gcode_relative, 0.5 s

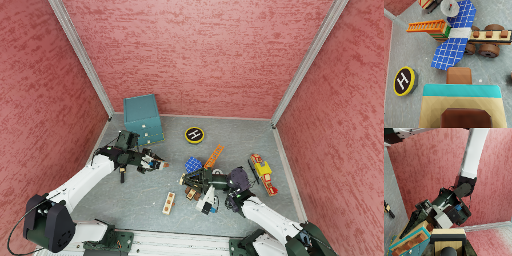R 178 -14 284, -2 100 9, 6 -9 99, 30. L 283 109 192, 17 -76 -62, -86 19 -47, 31. Camera -78 -48 896, 63 3 -77, 6 -100 1

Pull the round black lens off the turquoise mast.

T1 G91 G1 X0.0 Y0.0 Z0.0 A0.0 B0.0 C0.0 S0.0
T2 G91 G1 X2.3 Y7.4 Z-56.0 A1.6 B12.1 C-0.3 S0.0
